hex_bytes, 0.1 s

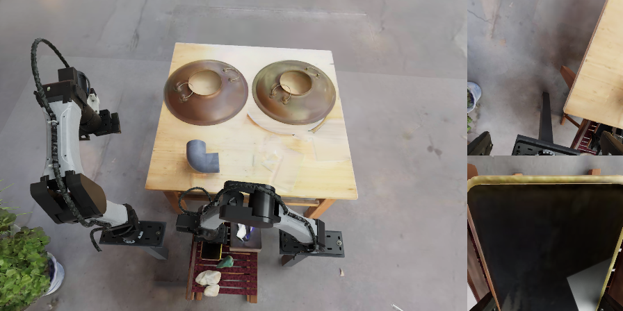R -72 1087 221, 3 100 -1, 100 -3 -7, 77. L -398 732 463, -5 98 19, 97 0 25, 92. Camera 1437, 1 88 47, 100 -1 0

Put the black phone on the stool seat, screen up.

8008008008067FE80768A800800800800800800014
